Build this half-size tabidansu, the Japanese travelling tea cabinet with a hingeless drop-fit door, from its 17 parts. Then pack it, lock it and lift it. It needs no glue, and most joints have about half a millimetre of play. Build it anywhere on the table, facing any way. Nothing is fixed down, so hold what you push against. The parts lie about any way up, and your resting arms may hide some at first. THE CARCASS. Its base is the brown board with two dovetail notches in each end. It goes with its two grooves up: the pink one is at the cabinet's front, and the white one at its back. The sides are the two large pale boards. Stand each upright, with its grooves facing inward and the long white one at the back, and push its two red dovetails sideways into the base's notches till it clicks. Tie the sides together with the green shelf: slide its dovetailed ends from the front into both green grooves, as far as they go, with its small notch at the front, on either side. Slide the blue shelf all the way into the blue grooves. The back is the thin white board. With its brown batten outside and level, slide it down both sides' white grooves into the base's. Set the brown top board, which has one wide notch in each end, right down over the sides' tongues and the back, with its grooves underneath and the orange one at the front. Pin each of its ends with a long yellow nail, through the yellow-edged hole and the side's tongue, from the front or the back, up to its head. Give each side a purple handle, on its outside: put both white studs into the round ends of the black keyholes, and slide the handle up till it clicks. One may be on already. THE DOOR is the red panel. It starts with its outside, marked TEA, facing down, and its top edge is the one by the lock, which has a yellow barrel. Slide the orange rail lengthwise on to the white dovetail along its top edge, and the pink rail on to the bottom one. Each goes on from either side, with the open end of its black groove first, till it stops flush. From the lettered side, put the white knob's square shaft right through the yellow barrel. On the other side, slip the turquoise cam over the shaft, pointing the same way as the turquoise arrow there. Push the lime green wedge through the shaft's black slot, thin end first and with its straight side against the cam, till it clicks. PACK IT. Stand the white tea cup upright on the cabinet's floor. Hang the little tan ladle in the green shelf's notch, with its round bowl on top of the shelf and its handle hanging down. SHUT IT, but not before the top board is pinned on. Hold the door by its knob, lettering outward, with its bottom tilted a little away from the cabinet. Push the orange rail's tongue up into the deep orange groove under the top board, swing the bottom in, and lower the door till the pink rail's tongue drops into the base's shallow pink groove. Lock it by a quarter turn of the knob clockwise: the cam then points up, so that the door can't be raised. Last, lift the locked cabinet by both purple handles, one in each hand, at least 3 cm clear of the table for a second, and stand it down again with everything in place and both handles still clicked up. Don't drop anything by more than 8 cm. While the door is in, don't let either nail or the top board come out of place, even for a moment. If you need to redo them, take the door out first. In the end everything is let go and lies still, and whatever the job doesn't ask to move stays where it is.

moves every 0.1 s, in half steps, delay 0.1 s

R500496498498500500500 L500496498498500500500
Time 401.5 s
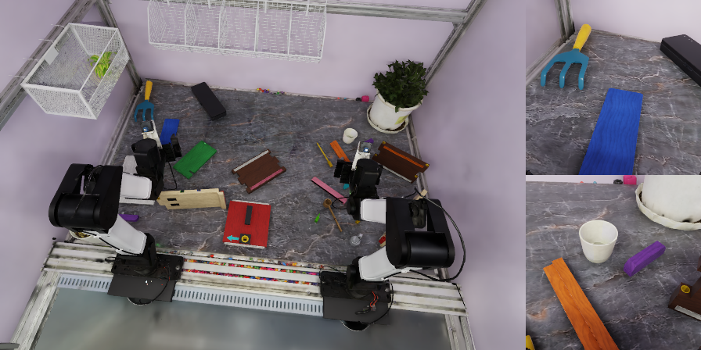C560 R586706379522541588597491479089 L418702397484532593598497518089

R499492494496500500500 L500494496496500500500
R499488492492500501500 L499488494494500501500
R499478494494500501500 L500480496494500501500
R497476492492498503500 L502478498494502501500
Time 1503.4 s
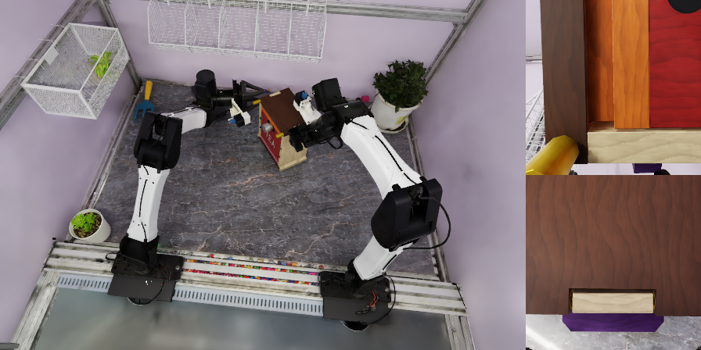C560 R537679382477587544588500547088 L507681427600499509501600503041

R490528517 L532530502494500501500
R492524515 L532528498492502501500
R492522515 L530524497492502501500
R491522513 L528522497492502501500
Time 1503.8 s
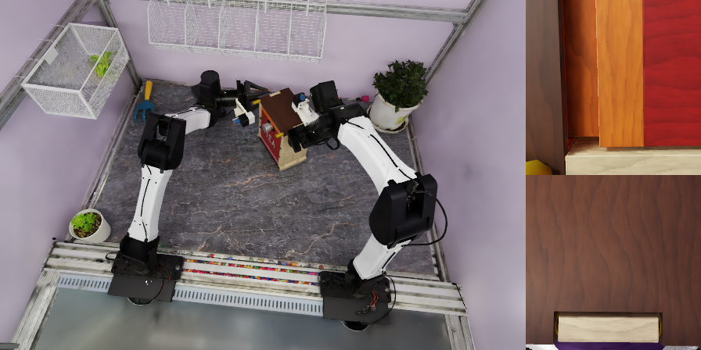C560 R537682384477587544588500547088 L510682428600499510501600503041

R489524513 L522522500492502501500
R491520509 L516524502492500501500
R491514507 L510524503492500501500
R492510505 L508524503492500501500
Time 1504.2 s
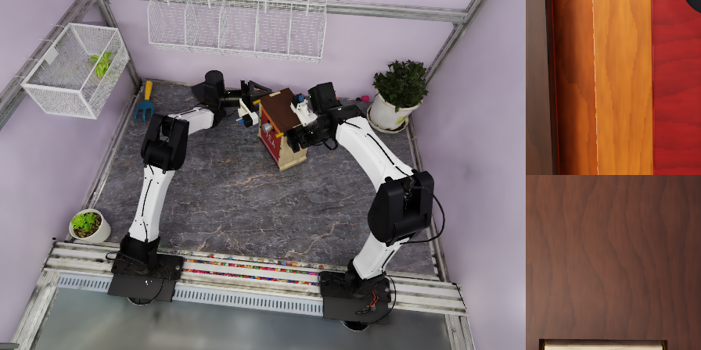C560 R536684385477587544588500547088 L513682428600499509501600504041

R494508503 L506524501492500501500
R494508501 L506524501492500501500
R494510501 L506524501490500503500
R494508501 L506524501490500503500
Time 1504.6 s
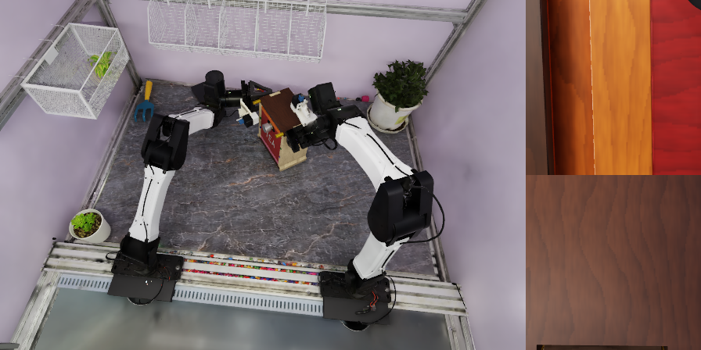C560 R536685386477586545588500547088 L513682428600499509501600504041

R496504500 L504520500492500501500
L502514500
L502506500
hold
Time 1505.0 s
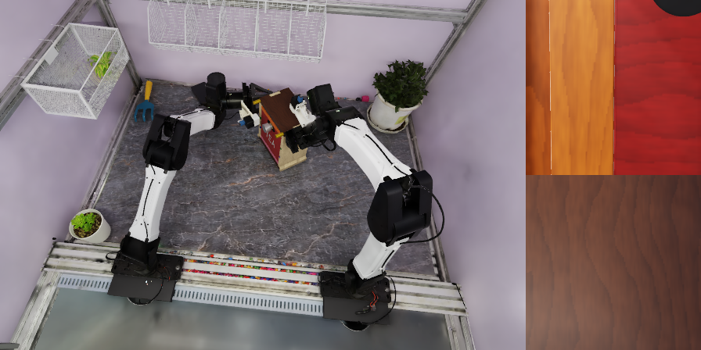C560 R536686386476586545588500547088 L514685428600500509500600500041

hold
hold
hold
hold
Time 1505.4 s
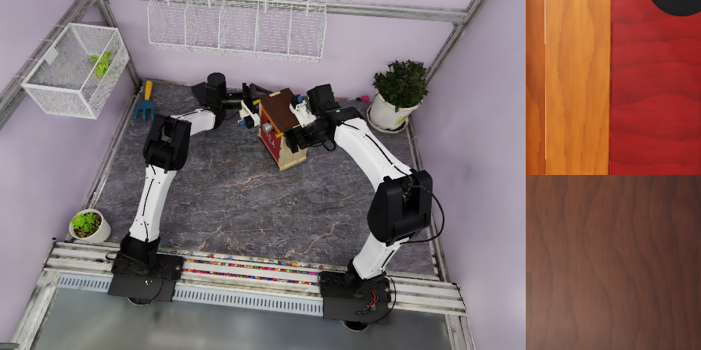C560 R536686386476586545588500547088 L514685428600500509500600499041

hold
hold
hold
hold
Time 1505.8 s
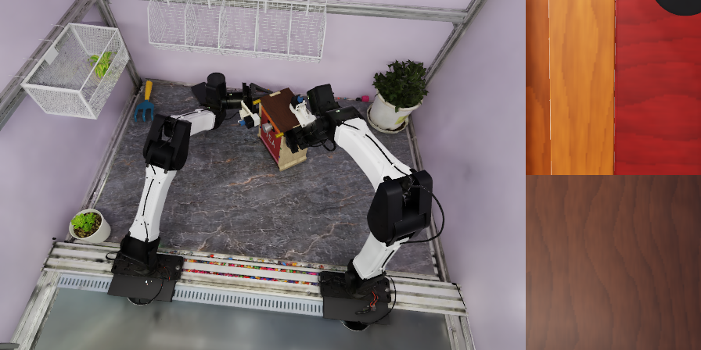C560 R536686386476586545588500547088 L514685428600499509501600500041

R500500500500502500492 L500502500500500502492
R500500500500502500492 L500502500500500502492
R500500500500502500484 L498502500500500502484
R500498500500500500484 L500502500500500500484
R500498500500500500484 L500502500498500500484
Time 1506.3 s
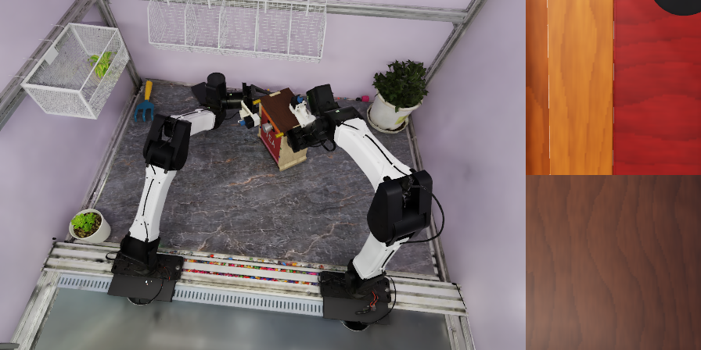C560 R535686386476586545589500546071 L514685428600500509500600500024

R500498500500500500484 L498500500500500500487
R500498500500500500484 L500500498500500500489
R500498500500500500492 L500498498500500500491
R500498500500500500492 L500498500500500500495
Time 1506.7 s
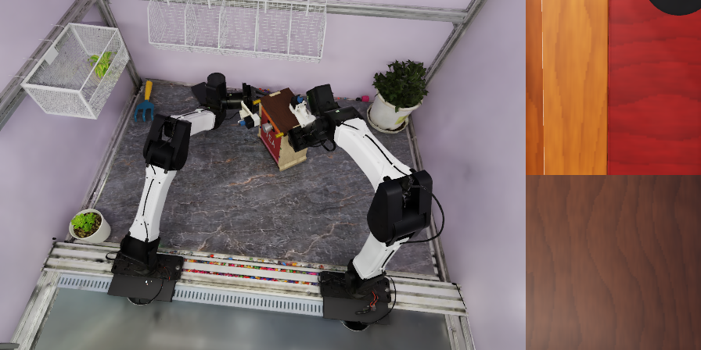C560 R535686386476586545589500546067 L514685428600500509500600500013

R500498500500500500492 L498498500500500500495
L498498500500500500495
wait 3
R500496500 L500496498
R500492500 L500492498
R500488500 L500486498
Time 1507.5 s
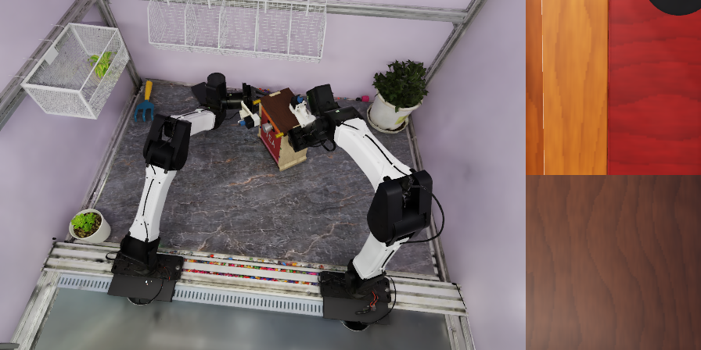C560 R535686386476586545589500546067 L514685428600500509500600500013

R500482502 L500482500
R500476502 L500474500
R498468502 L498468500
R498460504 L498458500
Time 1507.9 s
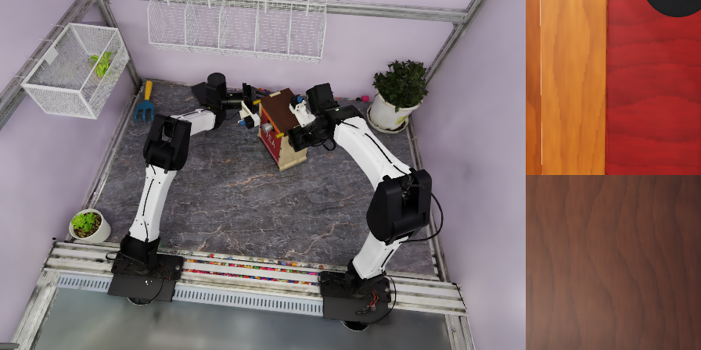C560 R536686385477587543589501546067 L514685428600500509500600499013

R498452504506500501490 L498446500
R499444506508500503490 L498436500
R499436506510500503490 L498424500506500497490
R499428508511500505490 L496414502510500497490
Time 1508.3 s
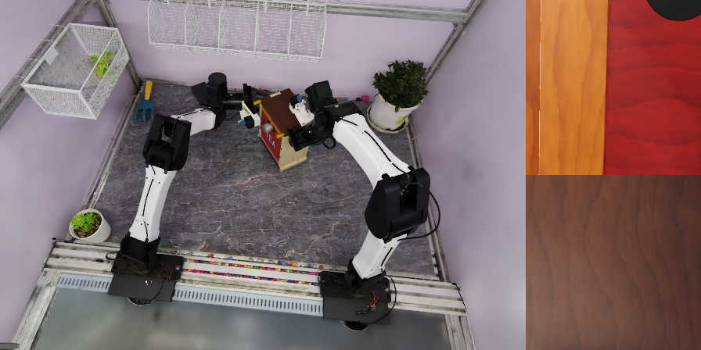C560 R536685385479589540589501546067 L515686427600502508498600495013

R497424510513500505490 L496406502512498497490
R495426511515498506490 L496404502513498494490
R495428513515498506490 L494398503515498494490
R494432515517498508490 L494392505519498492490
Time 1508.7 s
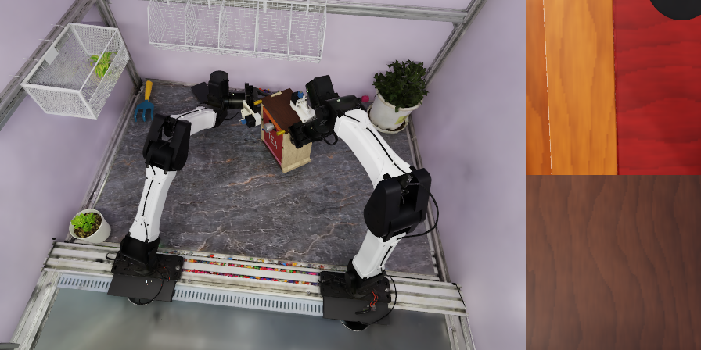C560 R536681384480590539589500545067 L516686427600504507497600491013

R492432517517498508490 L491388507521498492490
R492434517519498508490 L491386507523496491490
R490432519519496508490 L489384507525496491490
R490436519521496510490 L489386507525496491490
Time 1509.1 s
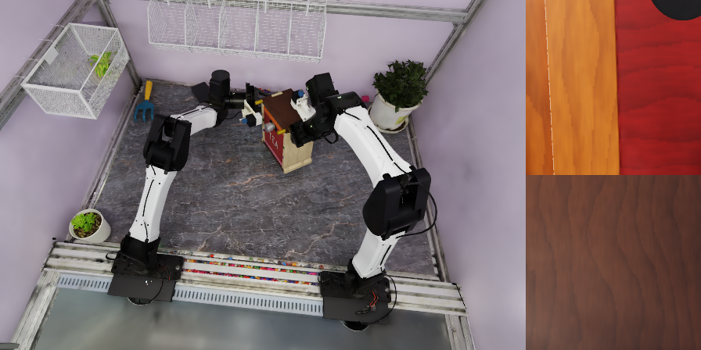C560 R537680383481591537590501544067 L516686426600505506495599488013

R490436519521496510490 L487386510527496489490
R490438519521496510490 L487386510527496489490
R490438519521496510490 L487384510527496489490
R490438519521496510490 L487384510527496489490
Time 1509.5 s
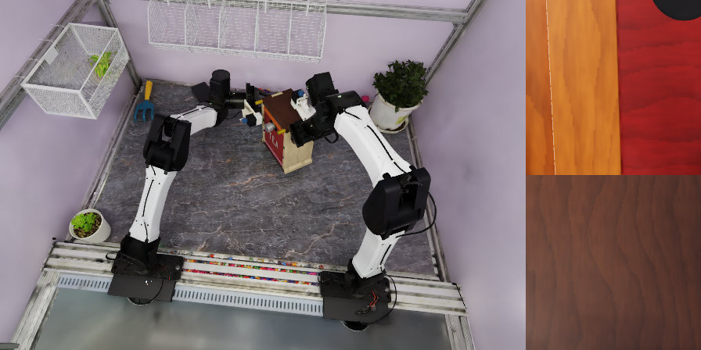C560 R537680383481591537590501544067 L516685426600506506495599487013

R490438519521496510490 L487390508527496489490
R490444517521496510490 L489408505523496491490
R491456513517496508490 L492436501517498494490
R497468508513498507490 L500468498509500495490
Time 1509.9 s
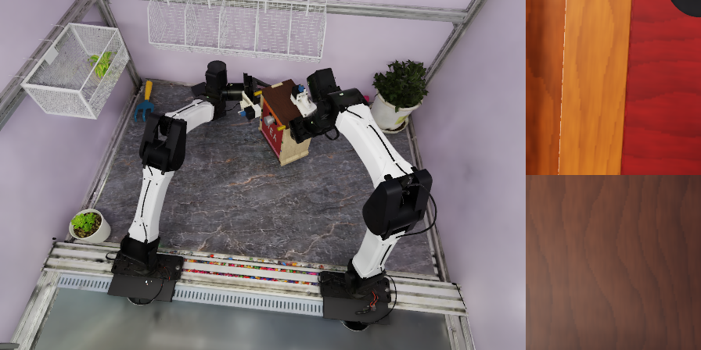C560 R536675385479589541589500546067 L515674428600502509498600496013

R498482502506500503490 L506490495506502497490
R498492502 L506502495
R498496504 L506508495
R500498504 L506508495
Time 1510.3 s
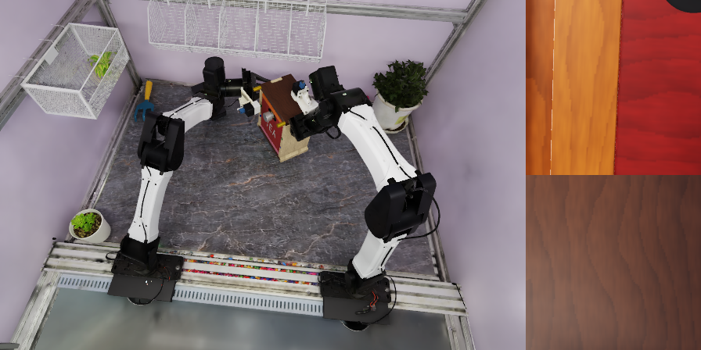C560 R535673385477587544589500546067 L514670428600500509500600500013

R500498504 L506508497
R500498504 L504508498
L502508500
L500508500
L500508500
L500508500
L500508500
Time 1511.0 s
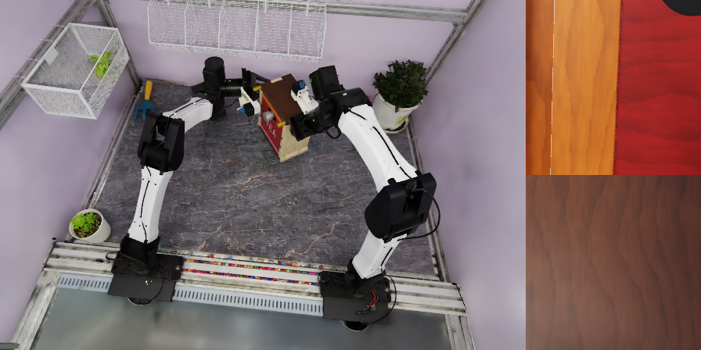C560 R535672386477587545589500546067 L514670428600500509500600500013

L500508500
R498504502 L500512500
R498506502 L502516500
R500512502 L500522500
R500518500 L500528500
R500526500 L500536500
R500532500 L500544500
R500536500 L500554500
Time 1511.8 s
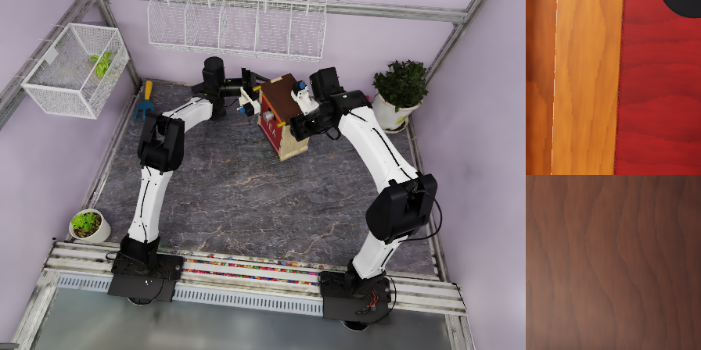C560 R535673386476586546589499546067 L514670428600499509501600501013

R500540500 L500558500
R502544500 L502562500
R502546498494500499490 L502566500494502503490
R502546498494500499490 L502568500494502503490
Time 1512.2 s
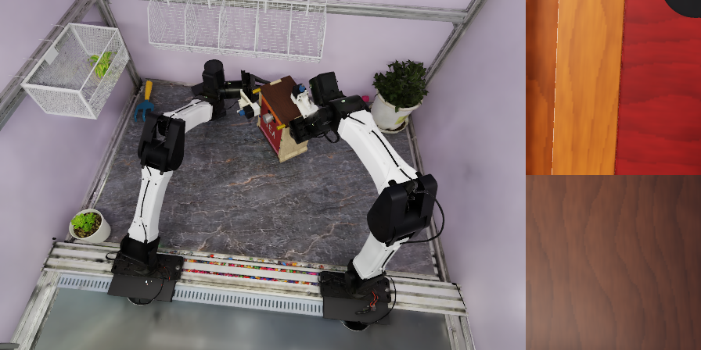C560 R535676386476585547589499546067 L514673428599499510501600502013

R500544496494500499490 L502566500494502503490
R500536496494500499490 L502556500
R500534496494500499490 L502554498
R502534496494500499490 L502552498
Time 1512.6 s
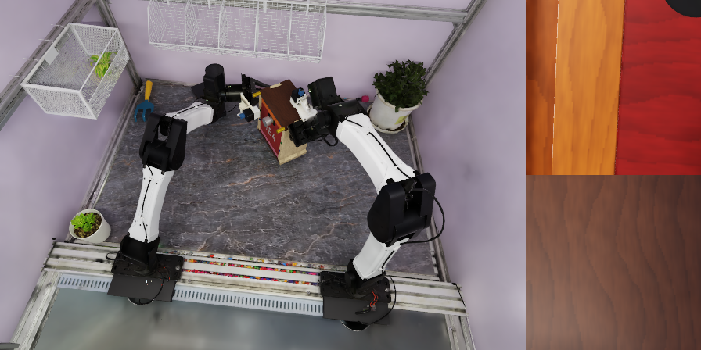C560 R535680386476585547589499546067 L514676429599499510501600501013

R501536494494500499490 L502556498
R501536494494500499490 L504558498494502503490
R501534494494500499490 L504556498494502503490
R501532494494500499490 L502554496494502503490
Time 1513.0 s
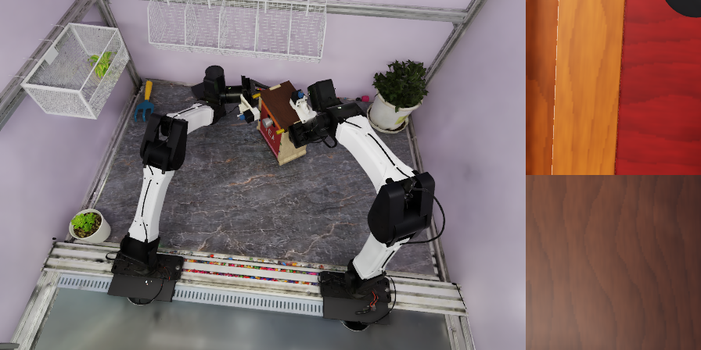C560 R535682387476585547589499546067 L514678429599499510501600502013

R501530492494500499490 L502552496494502503490
R501528492494500499490 L502550496494502503490
R501524494494500499490 L504548498494502501490
R501522494494500499490 L504546498494502501490
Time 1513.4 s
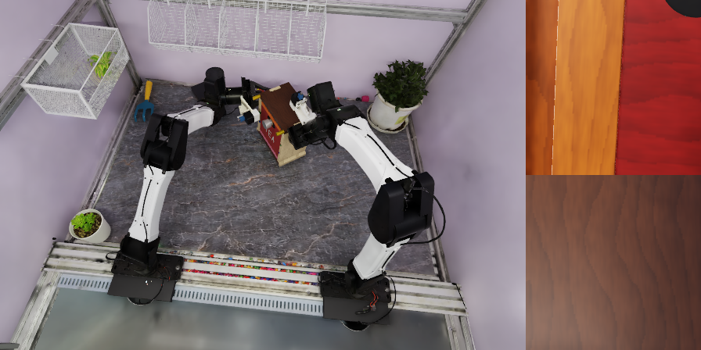C560 R535683386476585547588499547067 L514679429599499510501600502013

R501522494492500499490 L504546498494502503490
R501522494492500499490 L502546498492502503490
R501522492494500499490 L502546498492502503490
R499520492494500499490 L502544498492502503490
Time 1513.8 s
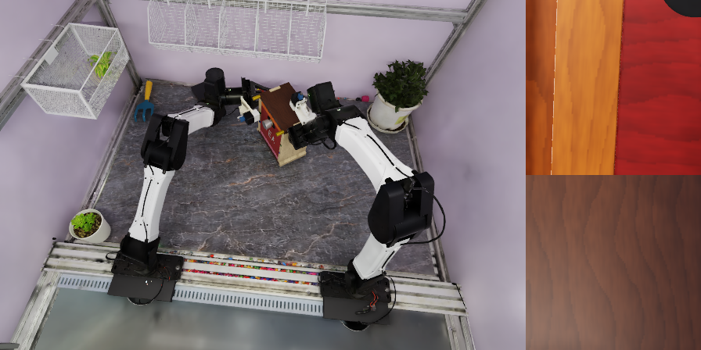C560 R535683386476585547588499547067 L514680429599499510501600502013

R501518494494500499490 L502536498494500503490
R502508498 L502522498
R502506498 L500508500
R498504500
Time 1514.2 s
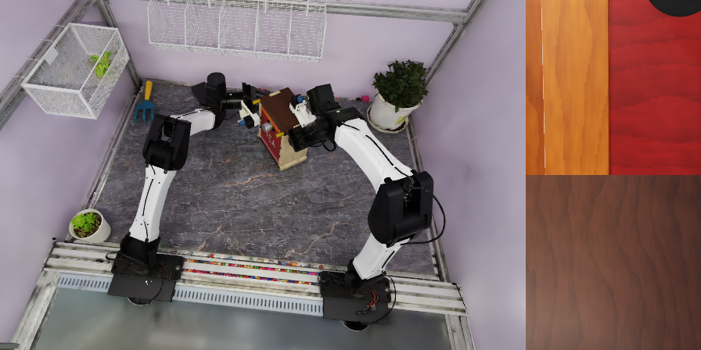C560 R535685385476586546589500546067 L514685428600500509500600500013

R500504500
R500504502
R500506502 L500502502
R500506500 L500504500
R500504500 L500506500
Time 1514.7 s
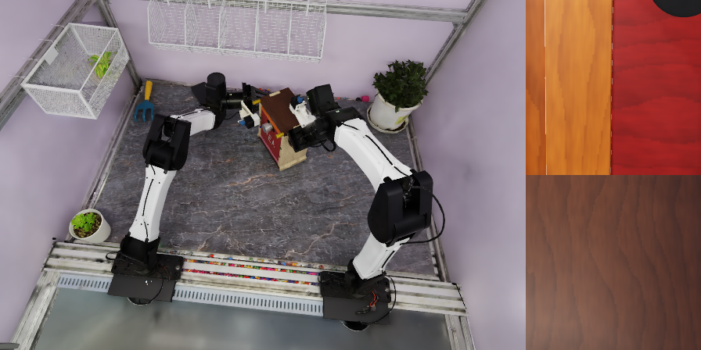C560 R535686385476586545589500546067 L514685428600500509500600500013

R500506500 L500506500
R500506500 L500504500
R500506500 L500506500
R500506500 L500506500
R500506500 L500504500
R500506500 L500504500
R500506500 L500504500
R500506500 L500504500
R500506500 L500504500
R500506500 L500504500
R500506500 L500504500
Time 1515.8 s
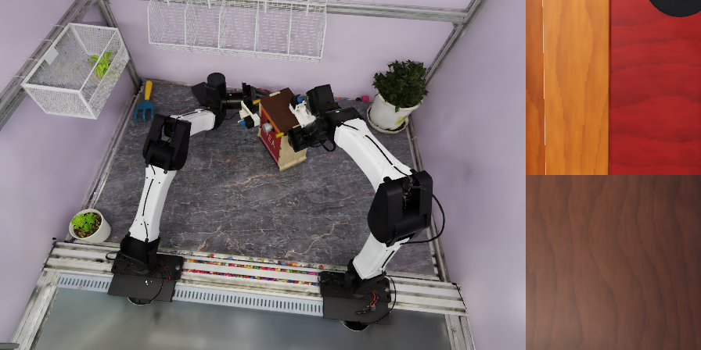C560 R535686386476586545589500546067 L514685428600500510500600500013

R502506500 L500504500
R502506500 L500504500
R500504498 L500504500
R500504498 L500504500
L500504500
R502504500 L500504500
hold
hold
L500504500
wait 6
R500502498498500498523 L500504500498500500534
R500502498498500498523 L500504500498500500534
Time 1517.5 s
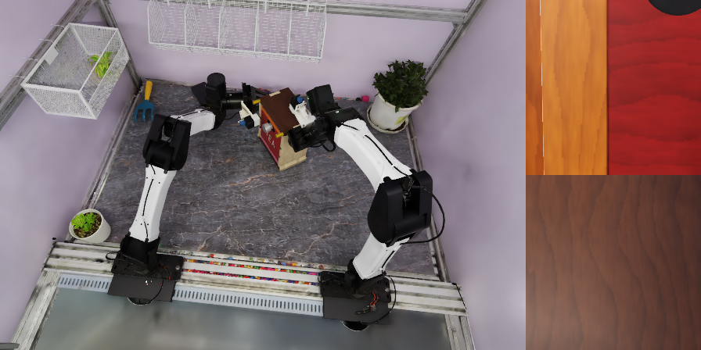C560 R535686386476586546589500546070 L514685428600500510500600501017

R502504498498500498516 L500504500496500500524
R506500495 L500510500494500503500
R506500495 L500510500492502503500
R503500494 L500510500492502503500
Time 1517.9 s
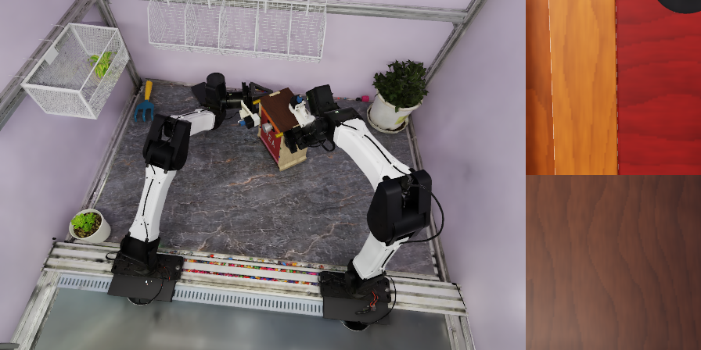C560 R535686386476586546588500547088 L514684428600499510501600503046

R503500494 L500510500494500503500
R504500496 L500506500
R504500496 L500504500
R504500496
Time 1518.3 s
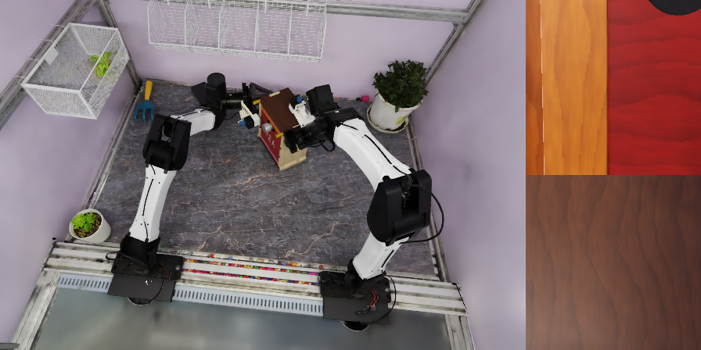C560 R535686386476586546588500547088 L514685428600500510500600500046

R504502496
R504502496
hold
R505490493 L488498499
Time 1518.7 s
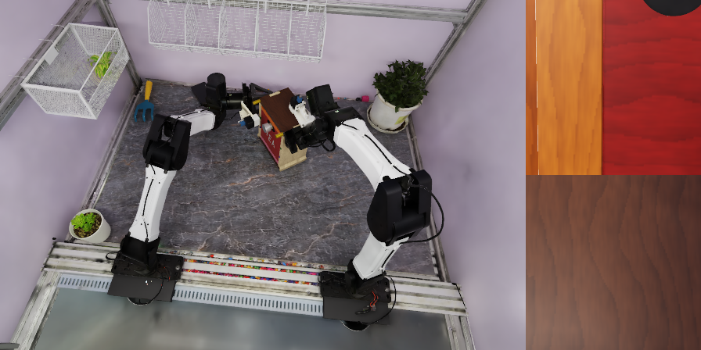C560 R535686386476586545588501547088 L514685428600500510500600500046

R509478487 L473498497
R510466483 L463496496
R512456481 L457488493
R512448479 L449470496508502497500
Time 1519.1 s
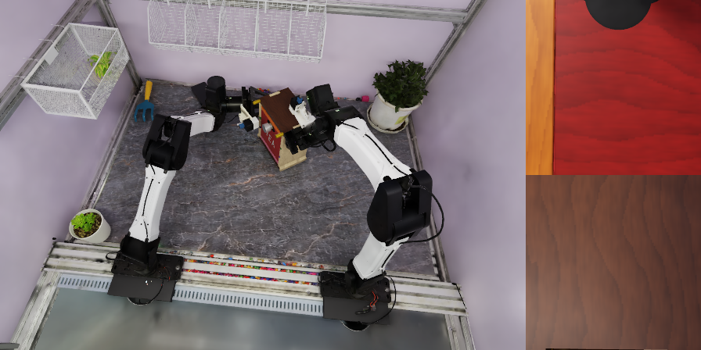C560 R535686384476587543588501547088 L513689427600502510499600496046

R513442476 L447466494508502497500
R515442476 L445464494508502497500
R515446476 L447464492508502497500
R515450476 L453462491510502497500
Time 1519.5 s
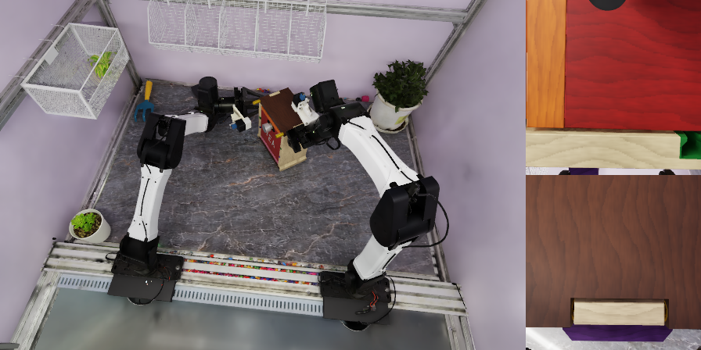C560 R537680382476587544588501547088 L506690427599502510499600495046

R514456478 L459458491512502497500
R512460481 L467452490514504496500
R510468485 L477450491514504496500
R511470487 L477450491514504496500
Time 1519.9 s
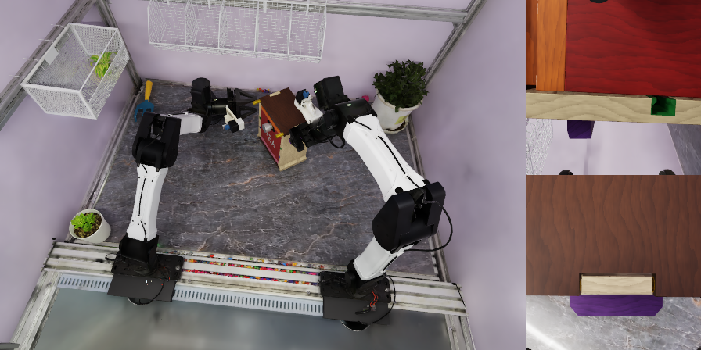C560 R538675380476587543588500547088 L500691427599502511498600494046

R511470487 L477454491512502497500
R511466487 L473456491512502497500
R509462487506502501500 L471454491512502497500
R509464487506502501500 L475454493512502497500
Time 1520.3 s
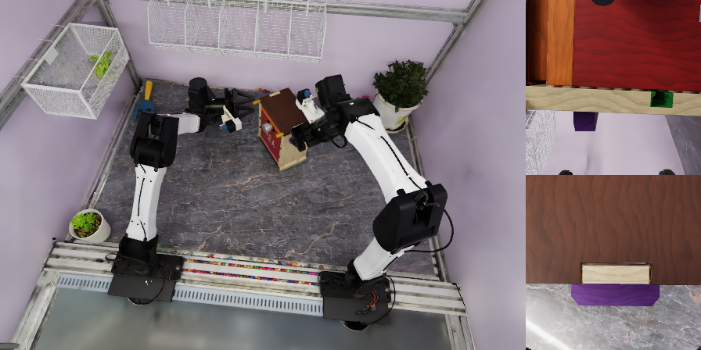C560 R539674379477587543588501547088 L498691427599502510499600494046

R507470489506502501500 L481454492512502497500
R505476491 L487454491512502497500
R505480493 L491456491512504497500
R506480495 L491456493512502497500
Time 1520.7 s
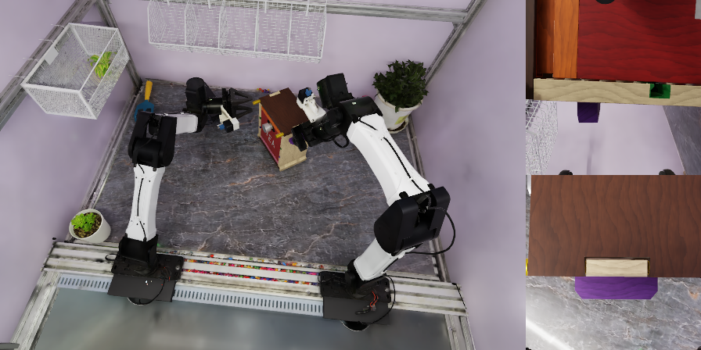C560 R539672378477587543588500547088 L497691427599502510499600495046

R504480496 L491456493512502497500
R504482496 L491460495510502497500
R504488498 L494472497506502497500
R502496500 L496492498
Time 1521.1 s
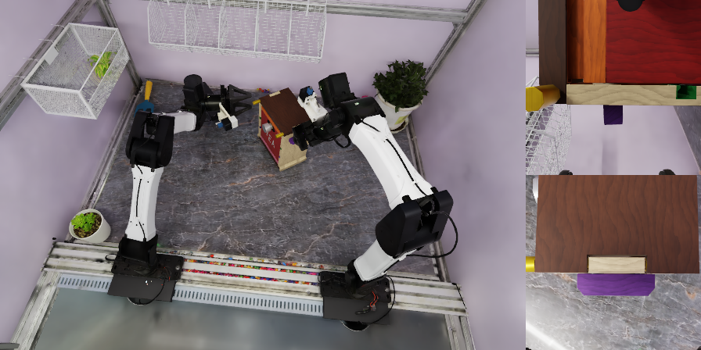C560 R539670377476586545588500547088 L496685426600500509500600500046

L500504500
R500504502 L502508502
L502508502
L500508502
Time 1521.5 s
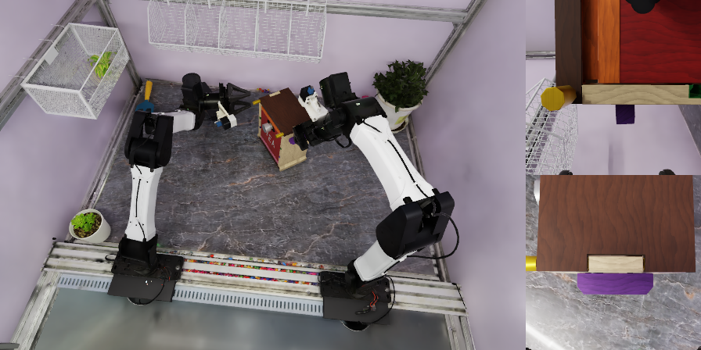C560 R539669377476586545588500547088 L495684426600499509501600501046

L500508502
L502508502
L500508502
L500508502
L500508502
L500508502
L500508502
L500508502
L500508502
L500508502
L502506502
L500506502
L500506502
L500504502
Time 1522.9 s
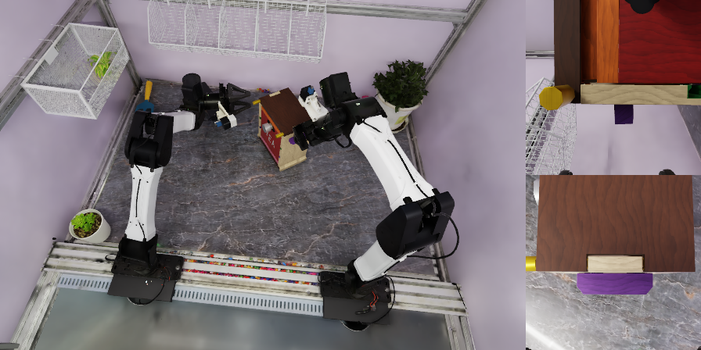C560 R539669377476586545588500547088 L495684426600499509501600500046

hold
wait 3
L512498501
L524498501
L538498502
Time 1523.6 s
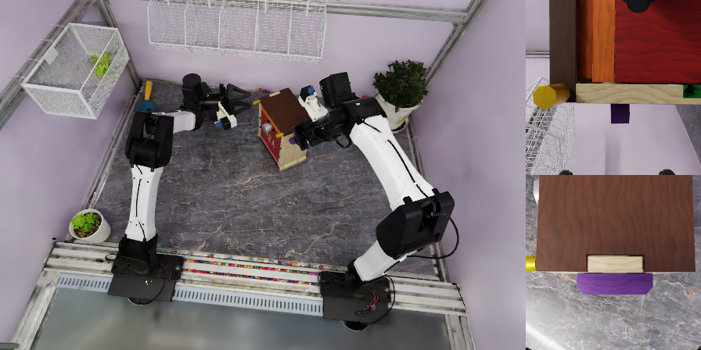C560 R539669377476586545588500547088 L495685426600499509501600500046

L547500503
L559502501
L561502501
L555504504
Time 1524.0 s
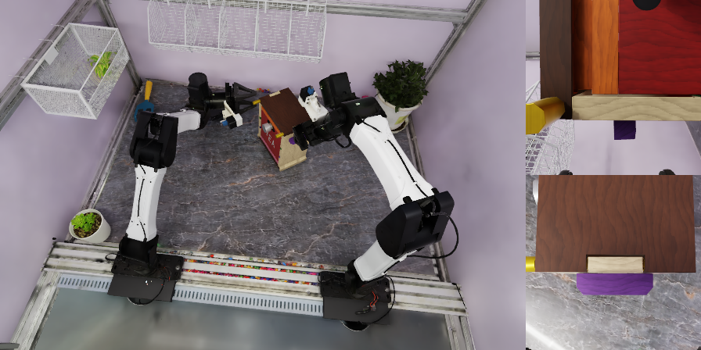C560 R539669377476586545588500547088 L501684427600499508501600500046

L547504505
L533502504
L528502503
L526500501
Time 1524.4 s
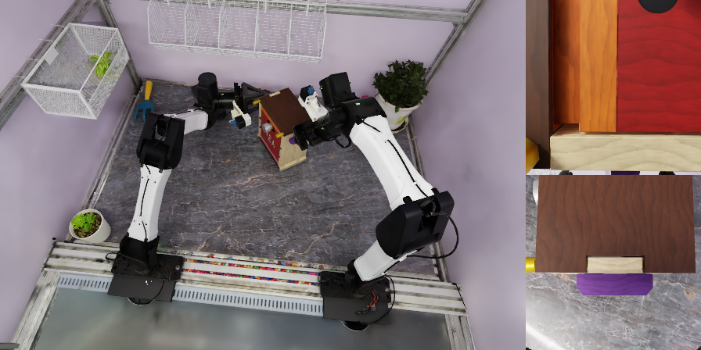C560 R539669377476586545588500547088 L507684427600500508501600500046

L528502501
L524502499
L522502500
L522502500
